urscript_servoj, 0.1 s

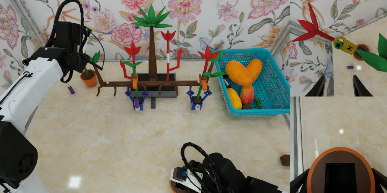R joints 48 58 15 -7 -20 -22, 126 -82 41, 16 68 -72, 97 -23 0, 92. L joints -7 108 101 -35 -28 27, 520 320 250, 71 39 -59, -9 -78 -62, 47. Camera -2 -1 710, 59 7 -80, 4 -100 -5
servoj([0.8331, 1.0061, 0.2581, -0.1214, -0.3457, -0.3819]) # right
rq_move(2) # right
servoj([-0.1201, 1.8844, 1.7543, -0.6143, -0.4852, 0.4652]) # left
rq_move(127) # left

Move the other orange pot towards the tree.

servoj([0.8340, 1.0093, 0.2619, -0.1338, -0.3412, -0.3818]) # right
rq_move(16) # right
rq_move(124) # left
